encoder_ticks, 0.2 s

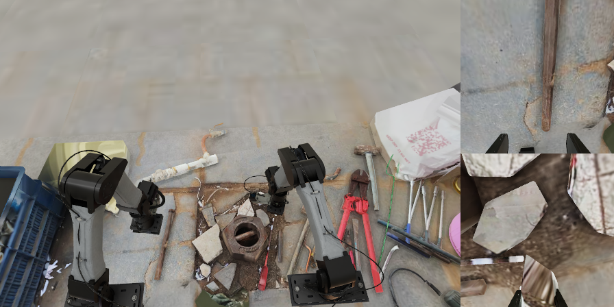R joints 11 164 80 -7 1 -60, 354 -247 41, 0 -2 -100, 95 -32 1, 24. L joints -15 131 43 -3 0 -6, 252 245 158, -1 0 -100, -14 -99 0, 49. Camera -112 -46 1201, 55 -2 -83, -5 -100 -1
2168,3910,2963,1967,2063,1360,24,1880,3544,2542,2018,2049,1975,49

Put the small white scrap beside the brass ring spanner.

2088,3815,2896,1962,2062,1319,17,1880,3544,2542,2018,2049,1975,50
